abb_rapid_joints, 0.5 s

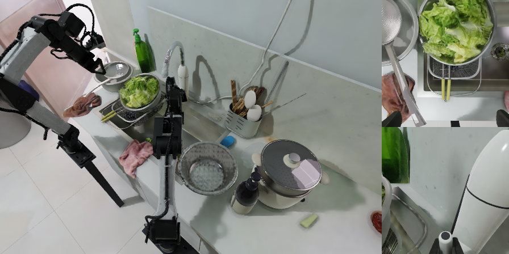R joints 39 146 102 41 -4 -12, 537 136 122, 74 67 -5, 67 -72 20, 12. L joints 12 77 97 -85 6 11, 270 350 295, 44 0 -90, 0 -100 0, 94. Camera -53 -462 812, 48 41 -77, 64 -77 -1
T_ROB_R: MoveAbsJ [39.0,146.0,101.6,41.1,-3.6,-11.5], vmax, fine, tool0;
T_ROB_R: g_MoveTo 11.8;
T_ROB_L: MoveAbsJ [12.3,76.5,97.3,-84.9,5.5,10.9], vmax, fine, tool0;
T_ROB_L: g_MoveTo 94.0;

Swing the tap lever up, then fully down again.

T_ROB_R: MoveAbsJ [38.4,143.3,97.1,42.5,-0.6,8.2], vmax, fine, tool0;
T_ROB_R: g_MoveTo 5.8;
